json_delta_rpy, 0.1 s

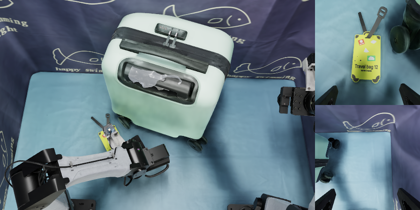R 274 -353 304, 46 1 -89, -1 -100 -2, 95. L 187 141 68, 48 34 -81, 58 -82 0, 91. Camera -79 10 1061, 40 1 -92, 3 -100 0

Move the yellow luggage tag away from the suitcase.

{"left": {"position": {"x": 5.4, "y": 3.1, "z": -6.1}, "rotation": {"roll": -0.2, "pitch": 0.0, "yaw": -0.1}, "grip": 0.95}}
